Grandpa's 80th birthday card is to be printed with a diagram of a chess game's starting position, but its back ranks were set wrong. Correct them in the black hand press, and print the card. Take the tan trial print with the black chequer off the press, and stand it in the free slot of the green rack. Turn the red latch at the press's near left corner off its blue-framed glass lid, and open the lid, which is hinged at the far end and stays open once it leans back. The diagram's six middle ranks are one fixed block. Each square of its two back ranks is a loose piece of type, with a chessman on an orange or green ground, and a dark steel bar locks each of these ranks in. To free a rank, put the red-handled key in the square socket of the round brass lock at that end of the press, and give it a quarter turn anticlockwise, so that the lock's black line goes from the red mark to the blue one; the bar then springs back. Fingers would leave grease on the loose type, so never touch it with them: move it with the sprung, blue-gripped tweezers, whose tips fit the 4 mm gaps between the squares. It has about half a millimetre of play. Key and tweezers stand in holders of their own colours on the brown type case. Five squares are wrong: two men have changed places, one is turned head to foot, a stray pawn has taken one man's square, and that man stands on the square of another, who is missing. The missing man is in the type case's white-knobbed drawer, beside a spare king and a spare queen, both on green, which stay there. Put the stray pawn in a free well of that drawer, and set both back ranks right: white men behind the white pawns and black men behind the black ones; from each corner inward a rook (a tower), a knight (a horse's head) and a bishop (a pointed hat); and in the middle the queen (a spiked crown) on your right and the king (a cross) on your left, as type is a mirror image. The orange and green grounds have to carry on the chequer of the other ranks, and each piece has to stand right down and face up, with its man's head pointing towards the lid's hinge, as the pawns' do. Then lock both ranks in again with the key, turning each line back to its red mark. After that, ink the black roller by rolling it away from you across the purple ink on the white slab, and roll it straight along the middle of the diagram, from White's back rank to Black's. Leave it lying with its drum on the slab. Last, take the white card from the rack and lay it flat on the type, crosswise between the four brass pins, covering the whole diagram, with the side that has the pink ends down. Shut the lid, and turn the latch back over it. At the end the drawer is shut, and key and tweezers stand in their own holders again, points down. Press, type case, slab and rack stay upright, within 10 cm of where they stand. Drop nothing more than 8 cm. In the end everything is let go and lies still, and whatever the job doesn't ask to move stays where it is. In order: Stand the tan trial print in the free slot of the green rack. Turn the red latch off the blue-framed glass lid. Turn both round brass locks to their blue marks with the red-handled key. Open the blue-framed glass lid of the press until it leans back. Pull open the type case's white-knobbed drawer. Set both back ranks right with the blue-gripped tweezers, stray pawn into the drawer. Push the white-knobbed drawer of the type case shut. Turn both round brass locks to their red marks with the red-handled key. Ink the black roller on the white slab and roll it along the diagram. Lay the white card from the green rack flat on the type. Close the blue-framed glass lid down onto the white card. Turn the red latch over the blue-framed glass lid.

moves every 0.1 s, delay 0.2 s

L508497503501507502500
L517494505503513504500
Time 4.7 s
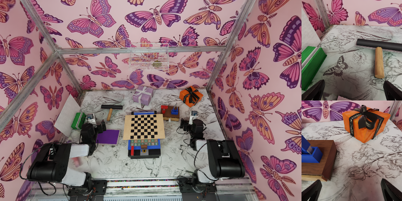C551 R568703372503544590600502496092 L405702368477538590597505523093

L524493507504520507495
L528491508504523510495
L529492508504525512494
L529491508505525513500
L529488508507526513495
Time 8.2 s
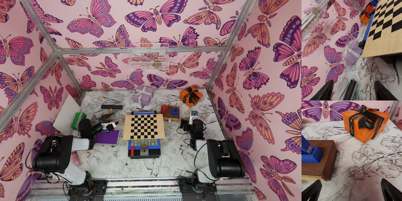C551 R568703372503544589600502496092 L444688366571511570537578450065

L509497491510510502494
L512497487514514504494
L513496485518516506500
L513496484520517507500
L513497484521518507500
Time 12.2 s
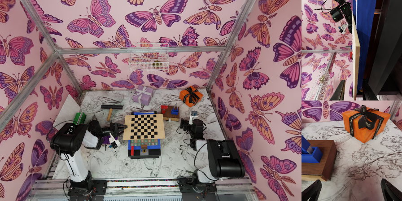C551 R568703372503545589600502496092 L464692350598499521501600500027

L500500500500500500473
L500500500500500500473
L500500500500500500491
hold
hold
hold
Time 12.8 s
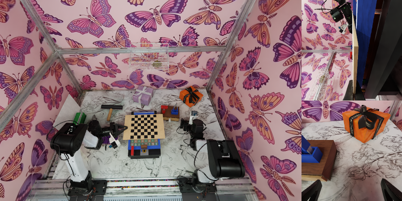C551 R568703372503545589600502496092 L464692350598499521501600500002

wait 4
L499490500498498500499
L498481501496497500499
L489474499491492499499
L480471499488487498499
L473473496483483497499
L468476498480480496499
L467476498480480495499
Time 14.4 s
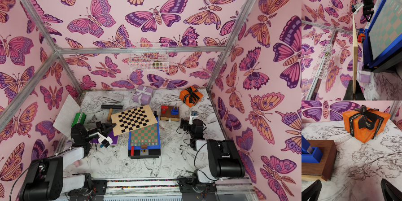C551 R568703372503545589600502496092 L450675346587502549510597479002

L461492498483483485499
L461490498484484484499
L461490497485484484499
L461491496485484483499
L463491495485485483499
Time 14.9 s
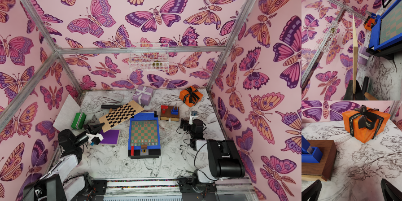C551 R568703372503545589600502496092 L434671346573501569530589466002

L464492494485485483499
L464491494485486483499
L464490495486485483499
L463487496487485483499
L463485496488485484499
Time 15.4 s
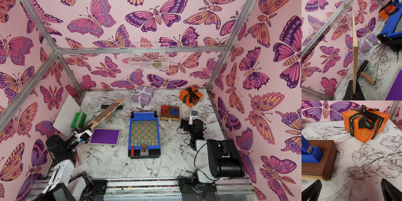C551 R568703372503545589600502496092 L415670344551504586558572462002

L462483496489485485499
L461482496490484486499
L460482498493484488499
L459482499495483490499
L458487504499483490499
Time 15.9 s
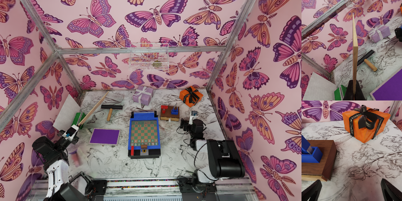C551 R568703372503545589600502496092 L399667343532510594579553468002

L457490507502482490499
L459499510504483488499
L460506510506483486499
L462510510507483484499
L465503509508484487499
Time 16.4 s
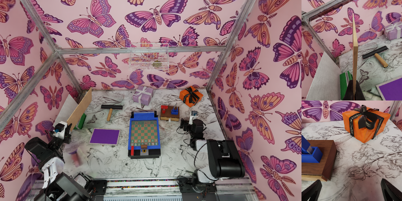C551 R568703372503545589600502496092 L385669345515513598591537481002

L470493508509487492499
L475488506508490496499
L480489504507492498499
L483493503505494498499
L486493502505495499499
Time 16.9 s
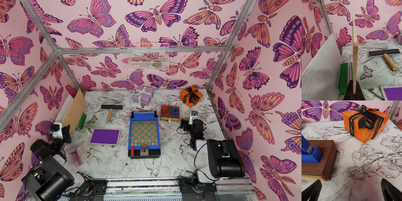C551 R568703372503545589600502496092 L375681348502513599599513496002

L489493501504497500499
L490492501504497501499
L491492500503498502499
L492493501503498502499
L492494501503499502499
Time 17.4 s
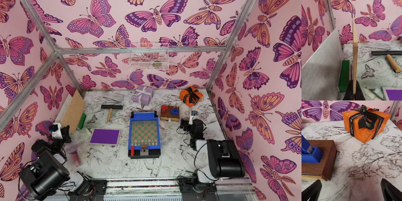C551 R568703372503545589600502496092 L372684349499514599600505501002

L492493501503499502499
L492490501503499503499
L493489501503499503499
L493489501503499503499
L493489500503499503499
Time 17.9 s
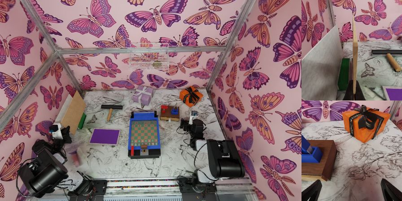C551 R568703372503545589600502496092 L371687350499515599600502501002

L493489501503499503499
L493489501503499503499
L494489501503499503499
L496490501503500503499
L498492500502500502499
L499494500502500502499
L500495500
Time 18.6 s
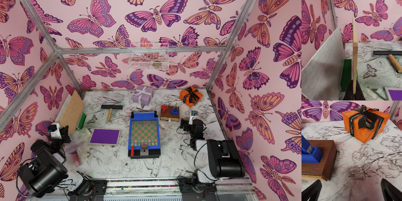C551 R568703372503545589600502496092 L370685350497514599600503502002

L501495500
L501497500
L501498500
L501498500
hold
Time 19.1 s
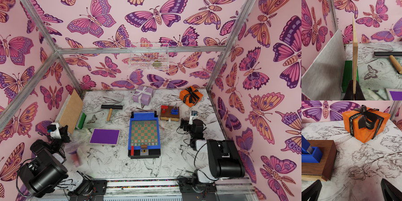C551 R568703372503545589600502496092 L369684350497513599600504503002

hold
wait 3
L502503501
L502505501499501499499
L503507502
L503509502498502497499
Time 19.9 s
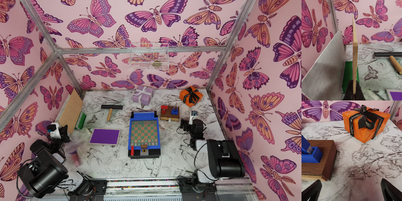C551 R568703372503545589600502496092 L369684350497512599600505503002

L502511502497501497499
L501513502497501496499
L500513502497501496499
L499514502496501496499
L499511503497500497499
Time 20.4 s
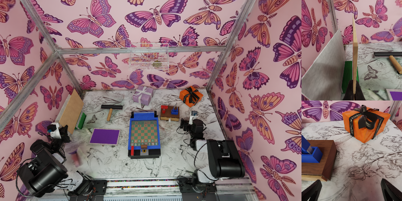C551 R568703372503545589600502496092 L369685350497513599600504502002

L499509504
L499513503498500498499
L498515502499499500499
L499517502
L499518501
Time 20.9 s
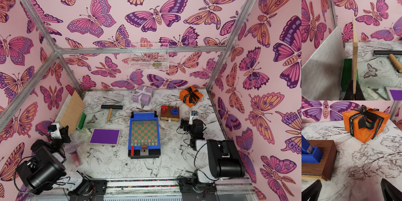C551 R568703372503545589600502496092 L369687350498515599600502501002

L500519500498497499499
L499520499497496498499
L500520499496497498499
L499522499495497497499
L500524498495497497499
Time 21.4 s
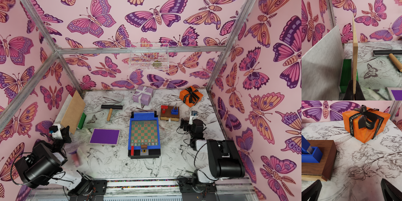C551 R568703372503545589600502496092 L369689351500512599600503500002

L501521498495497497499
L501517498496497498499
L501512499497498499499
L502511499498498499499
L501512499497498499499
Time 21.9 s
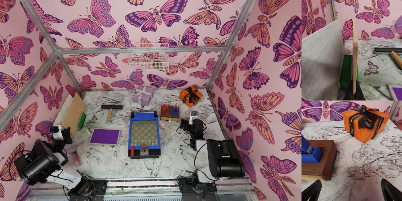C551 R568703372503545589600502496092 L369693351498514599600501502002

L501511499497498499499
L501509499
L501507499
L500506499
L500503500
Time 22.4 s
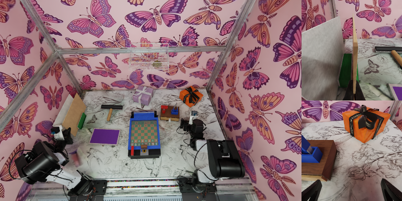C551 R568703372503545589600502496092 L369694351497515599600500503002

hold
L500501500500500500525
L500501500500500500525
L501500500500501500517
hold
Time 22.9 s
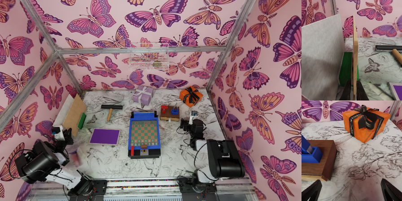C551 R568703372503545589600502496092 L369696351496517598600500504017

hold
hold
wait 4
R493496493496503504500 L504499487499502496500
R485492487492505509500 L508500474497504493500
R476483483487508512492 L509494464495502490500
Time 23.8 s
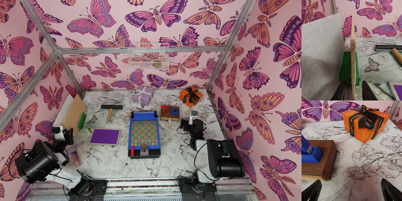C551 R568703372503545589600502495092 L369696350497517598600500503026

R470477483483510514492 L509491462493501488500
R479486485484510511500 L511496472493501488500
R477490487478510508495 L520492477489500490500
R471491488472509505495 L527483479485499493500
R463484497474506501493 L531475485483498498500
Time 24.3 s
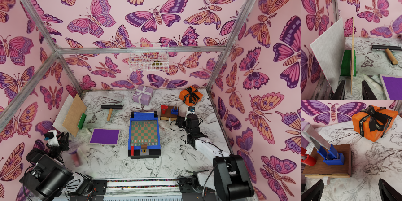C551 R556693369500554584598514490084 L370690339497520598600495504026

R466487501476504498495 L532481490481497500500
R474501498475504495500 L533501494476496495500
R487510492479503494500 L521515494478494493500
R483508495481501493500 L517513497478493495500
R478508499481499491500 L517508502479492498500
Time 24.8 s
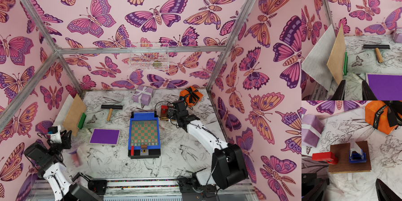C551 R540684374499572569598514486076 L384675336498532595600502502026

R470505508482498491500 L520499506480493501500
R472505508485497491494 L522496506481493500500
R480506504487498492494 L522495504481493499500
R485506503489499492500 L523497503482494498500
R491504501493500494500 L525498501482494497500
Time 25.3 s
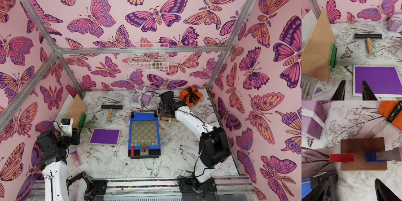C551 R527684379502583556599505489072 L397676340501552585600501498026

R497503498496500496500 L527501499481494496500
R502501496498501497500 L528500497482494496500
R503499497 L529499495483494496500
R502499497 L530499492483494496500
R502499498 L528500492483494497500
